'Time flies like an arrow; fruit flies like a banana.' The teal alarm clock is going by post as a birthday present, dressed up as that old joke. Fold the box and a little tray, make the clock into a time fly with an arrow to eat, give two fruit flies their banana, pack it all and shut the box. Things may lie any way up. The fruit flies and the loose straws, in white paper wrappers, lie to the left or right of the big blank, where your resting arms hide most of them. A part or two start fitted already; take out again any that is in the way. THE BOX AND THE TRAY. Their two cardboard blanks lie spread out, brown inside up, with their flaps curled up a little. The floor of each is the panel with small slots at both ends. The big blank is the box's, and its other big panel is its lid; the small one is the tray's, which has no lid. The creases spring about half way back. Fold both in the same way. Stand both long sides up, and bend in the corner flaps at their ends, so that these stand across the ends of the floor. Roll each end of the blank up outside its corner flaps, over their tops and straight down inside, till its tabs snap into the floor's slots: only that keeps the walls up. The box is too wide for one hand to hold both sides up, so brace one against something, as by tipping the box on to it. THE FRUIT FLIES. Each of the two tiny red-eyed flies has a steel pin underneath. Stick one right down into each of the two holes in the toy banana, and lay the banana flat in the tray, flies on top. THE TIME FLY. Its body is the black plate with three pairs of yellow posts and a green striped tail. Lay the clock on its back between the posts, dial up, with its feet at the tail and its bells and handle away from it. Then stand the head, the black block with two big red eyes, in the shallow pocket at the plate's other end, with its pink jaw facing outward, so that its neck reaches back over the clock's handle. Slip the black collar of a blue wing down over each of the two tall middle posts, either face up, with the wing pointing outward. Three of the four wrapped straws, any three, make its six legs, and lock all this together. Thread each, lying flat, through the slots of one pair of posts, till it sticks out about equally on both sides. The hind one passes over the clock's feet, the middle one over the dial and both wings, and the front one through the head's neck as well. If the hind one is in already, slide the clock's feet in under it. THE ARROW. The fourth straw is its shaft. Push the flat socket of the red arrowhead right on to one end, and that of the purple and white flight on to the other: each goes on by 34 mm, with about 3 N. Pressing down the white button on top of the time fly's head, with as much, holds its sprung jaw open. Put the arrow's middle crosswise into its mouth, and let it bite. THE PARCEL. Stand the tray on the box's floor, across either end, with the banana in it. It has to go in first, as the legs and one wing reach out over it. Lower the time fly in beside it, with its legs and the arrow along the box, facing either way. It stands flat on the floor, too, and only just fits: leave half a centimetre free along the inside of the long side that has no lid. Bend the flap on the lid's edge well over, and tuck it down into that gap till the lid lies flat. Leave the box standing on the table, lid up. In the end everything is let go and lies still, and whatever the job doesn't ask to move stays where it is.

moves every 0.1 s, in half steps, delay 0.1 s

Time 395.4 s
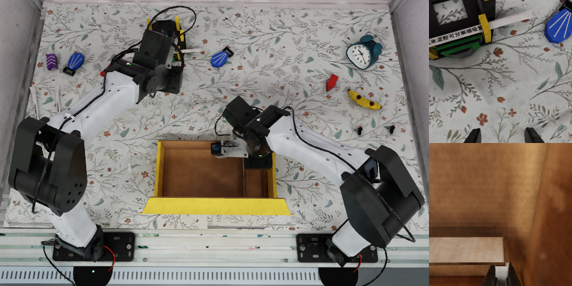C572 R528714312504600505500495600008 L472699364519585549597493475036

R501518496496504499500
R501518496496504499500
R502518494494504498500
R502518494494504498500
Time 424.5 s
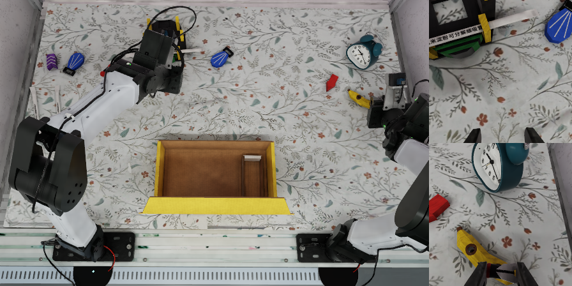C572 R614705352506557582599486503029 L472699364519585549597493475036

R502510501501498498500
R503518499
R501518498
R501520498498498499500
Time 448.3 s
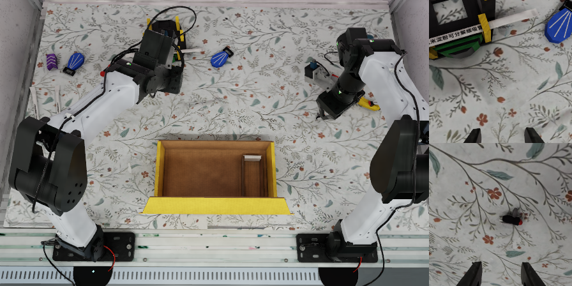C572 R577702339499600493579505561039 L472699364519585549597493475036

R503488531551498534500
R504486534556498534500
R505484532557496530500
R506482530560496529500
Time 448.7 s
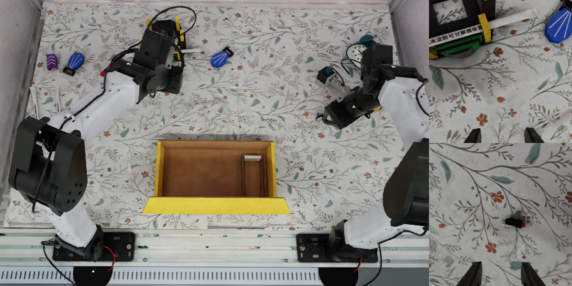C572 R579704336479597514581510558039 L472699364519585549597493475036

R507482533561494525500
R507482533564492524500
R507488537555492519500
R505492536545492511500
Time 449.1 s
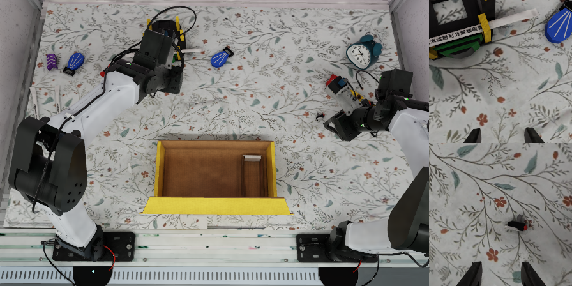C572 R579705334465587534580509559039 L472699364519585549597493475036

R506492541538494506500
R506494534533494504500
R510494530529496502500
R513496528527498502500
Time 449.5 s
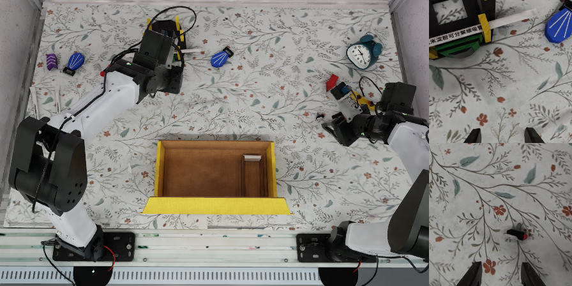C572 R579708335459580543579507561039 L472699364519585549597493475036

R512496526525498501500
R512492524522498500500
R512488526518498498500
R512484524516498497500
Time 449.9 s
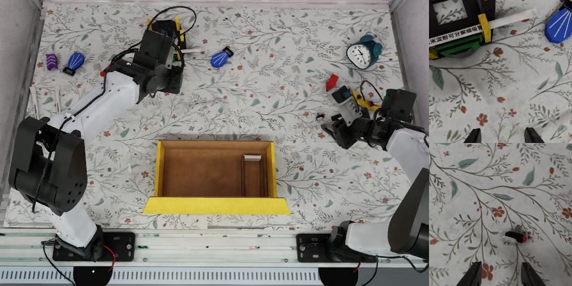C572 R579709335457577548579505562039 L472699364519585549597493475036

R511486521512498496500
R510488519512498496500
R511490517510498497500
R511490517510498497500
R511490517510500497500
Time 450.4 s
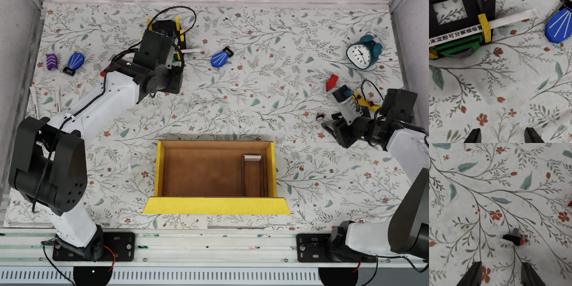C572 R579709336457576549578504562039 L472699364519585549597493475036

R511490517510500497500
R511490517510500497500
R511490517508500497500
R511490515508500497500
R511490515508500497500
R511490515508500497500
R511490515508500497500
R511490515508500497500
R509490516508500497500
R507492515508500497500
R506492513507500498500
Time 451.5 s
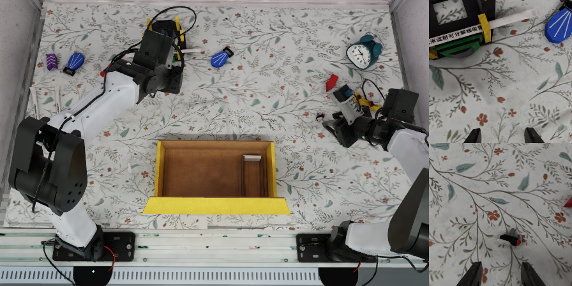C572 R579708337458575550578502562039 L472699364519585549597493475036

R505494510
R503494508
R502496507
R502496507
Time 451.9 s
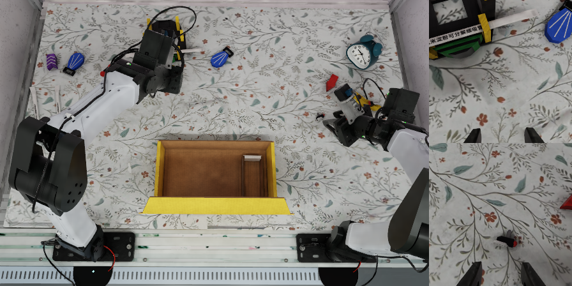C572 R580708337458575551578501562039 L472699364519585549597493475036

R502496505
R498508510503504499500
R494520515503506499500
R492528516502508501500
R494528511498508499500
R496530509496510499500
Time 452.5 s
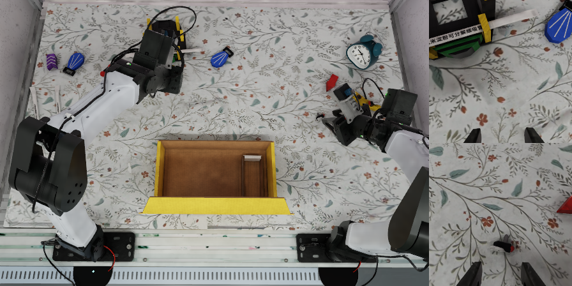C572 R579709339458573554579500561039 L472699364519585549597493475036

R500528511497510497500
R499532508497510497500
R499534508494510498500
R499532508495510496500
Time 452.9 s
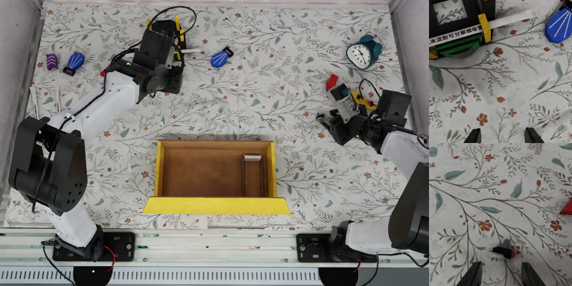C572 R578711340459573555581500559039 L472699364519585549597493475036

R501530509497510497500
R502524505497508497500
R503522503497508497500
R503516503497506497500
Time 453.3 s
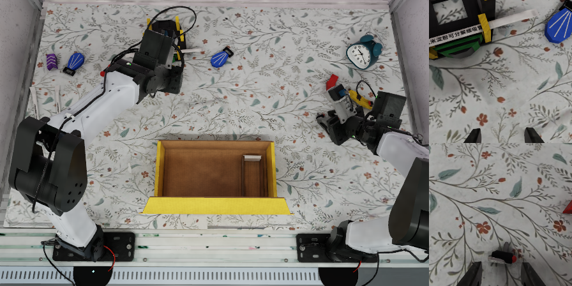C572 R578713341461573556582500557039 L472699364519585549597493475036

R502516501495506496500
R503518499494504498500
R503518499494504498500
R503516499494504498500
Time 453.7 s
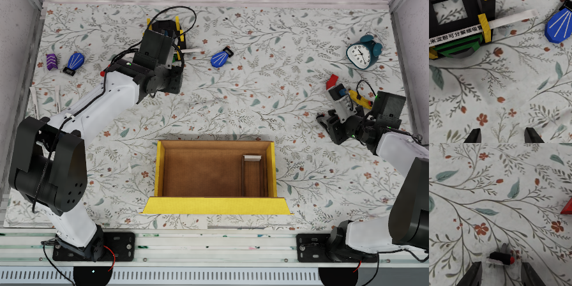C572 R578713341461573557583500556039 L472699364519585549597493475036

R503516499495504496500
R503516499495504496500
R503516499495504496500
R503516499494504498500
R501516498494504498500
R501514498
R500512500
R500512500
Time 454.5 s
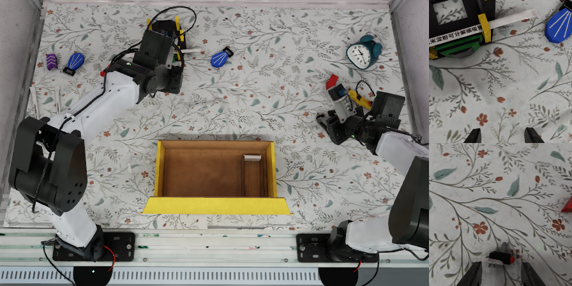C572 R578714341462573556583500556039 L472699364519585549597493475036

R500510500
R500510500
R503510499
R502510501
R501510498
R502510501
R502510501
R503510499
R501510498
R500510500
R503510499
R502510501
R502510501
R502510501
R501510498
R501510498
R500508500
R500508500
R499512504
R497516507
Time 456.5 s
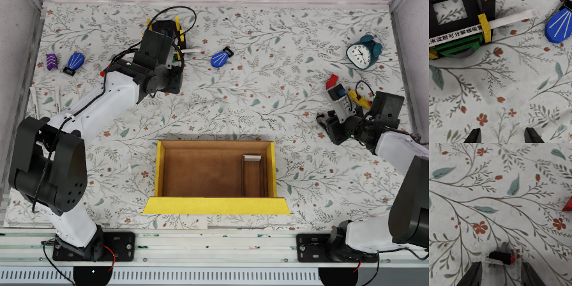C572 R578715341462574556583500555039 L472699364519585549597493475036

R495518509
R496516509
R496512509
R499508508
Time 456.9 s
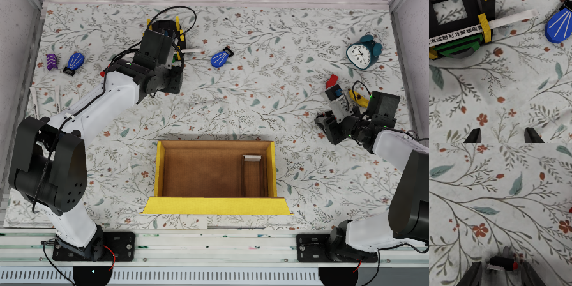C572 R577717342462574555583501556039 L472699364519585549597493475036

R500506506
R500506504
R501506503
R501506503
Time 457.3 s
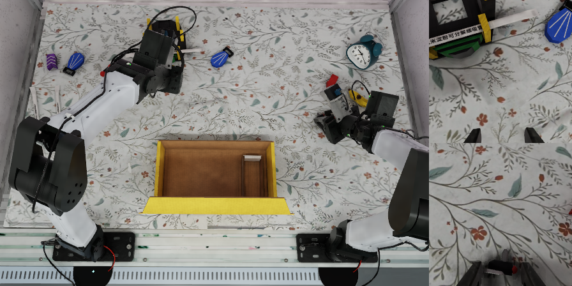C572 R577717343462574556583500556039 L472699364519585549597493475036

R502506501
R502506501
R502506501
R502506501
R502506501
R500504500
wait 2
